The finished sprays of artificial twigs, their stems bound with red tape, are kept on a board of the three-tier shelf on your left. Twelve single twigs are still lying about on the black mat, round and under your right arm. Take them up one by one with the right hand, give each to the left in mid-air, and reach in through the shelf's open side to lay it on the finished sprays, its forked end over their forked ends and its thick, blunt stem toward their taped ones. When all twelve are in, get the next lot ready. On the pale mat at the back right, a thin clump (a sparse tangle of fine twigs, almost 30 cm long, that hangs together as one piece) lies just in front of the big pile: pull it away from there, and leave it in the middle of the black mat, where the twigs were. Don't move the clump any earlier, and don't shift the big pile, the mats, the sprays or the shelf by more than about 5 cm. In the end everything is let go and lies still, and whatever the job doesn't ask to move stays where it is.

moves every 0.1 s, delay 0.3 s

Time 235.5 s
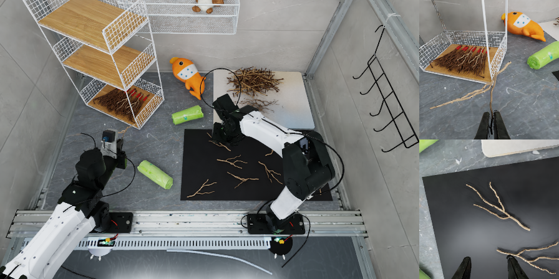C559 R514705366477593528597520512038 L412692357504536593599512492004

R506498509529459495500 L449497550505488493496
R497492510522471499500 L456474555515490498496
R493489509516481501500 L459455558521491502496
R491487508511489503500 L472449545522495504496
R492488505508494504500 L483457530518497503496
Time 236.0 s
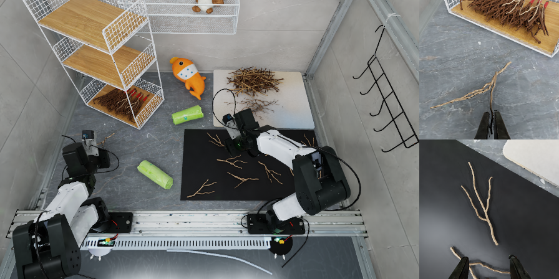C559 R522711366469588537582504557039 L392711363490560580599500512004

R494490503506496504500 L492469516513499502496
R494491502505497505500 L496478510509499500496
R495492501504498504500 L497482508507499500496
R497496501502500503500 L497484507506500500496
L497486507505500500496
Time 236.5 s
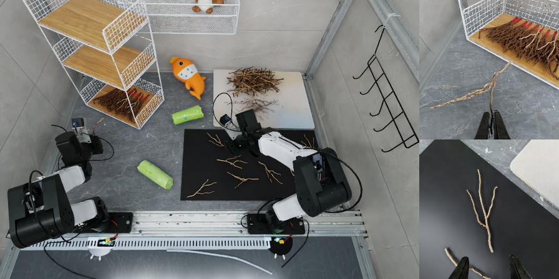C559 R520708368465584541576500565039 L386702373485547587599502516004

L497488506504500500496
L499492504
L500497501
hold
hold
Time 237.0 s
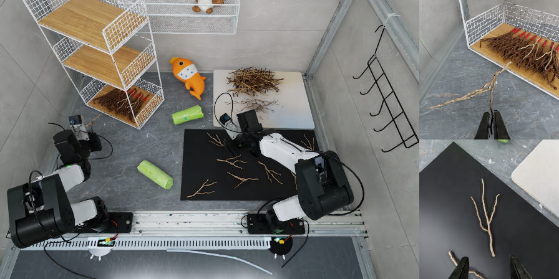C559 R519707368463583542575500566039 L385699375485543589599500516004

hold
hold
hold
hold
R501507501500499499500 L501504513
R500513502500498499500 L502505527499501501496
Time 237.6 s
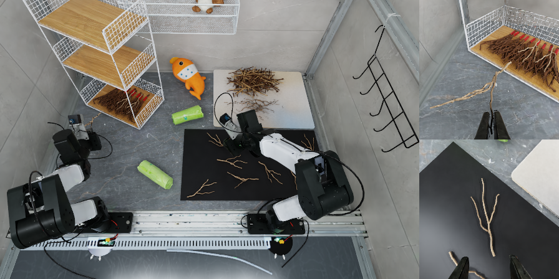C559 R519707368463583542576501565039 L385698375485542589599500516004

R499523504500496499500 L504508551499501502496
R497532506500495500500 L505507567500501504496
R497533506500495500500 L504505578501500505496
R496528506502495500500 L502504580502499506496
R495518507504496501500 L502507575502499505496
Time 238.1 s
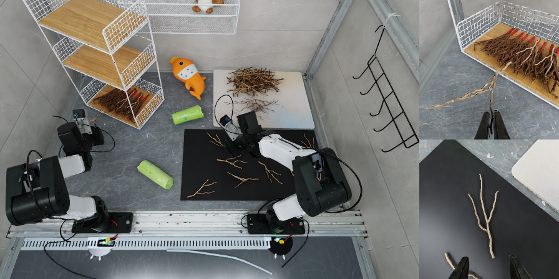C559 R520715368463584540576502565039 L388702392489546588599501512004

R495512507504496501500 L503514568501499505496
R495506506504497501500 L504522547499498503496
R496503505503497501500 L505526531498498503496
R497503501 L505526515498498502496
R498503500 L504524510
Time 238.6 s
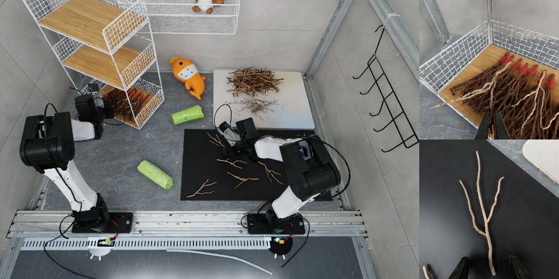C559 R520722369462583540575502567039 L389704419489543590599505510004

R499504499 L503517506
R499504499 L502511504
R499503499500498499490 L501507502500498501514
R499503499499499499490 L501507502500498501512
R500503498499499499494 L502508501499499501510
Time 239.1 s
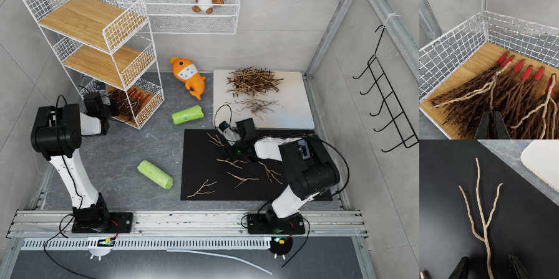C559 R519722370461582541574501568038 L390710423488544589599506510005

R501503498 L502509500
R501503498 L501506499
R501503498 L500503499
R501503498498501499479
R501503498498501499479
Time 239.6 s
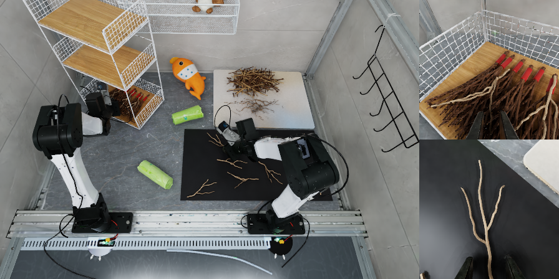C559 R519722370460582541573501569030 L391711424487544589599507511016

R502502499499501498489
R503502499
R504502499
R504502499
R503502499499501498490 L502496487
